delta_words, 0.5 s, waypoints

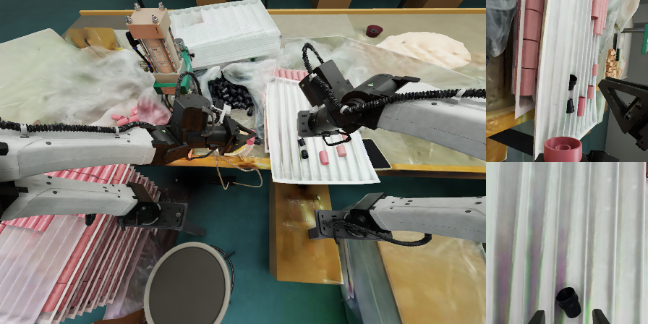R 185 422 333, 0 86 51, 100 -1 2, 32. L 9 416 300, 86 42 30, 42 -90 6, 20. Camera 555, -2 89 46, 100 3 0

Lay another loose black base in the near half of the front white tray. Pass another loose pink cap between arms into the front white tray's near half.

R left 34 up 34 near 11 tipaway 7 ccw 25 tipleft 7 open 12 L right 7 up 31 away 10 tipaway 4 ccw 1 tipright 4 close 11
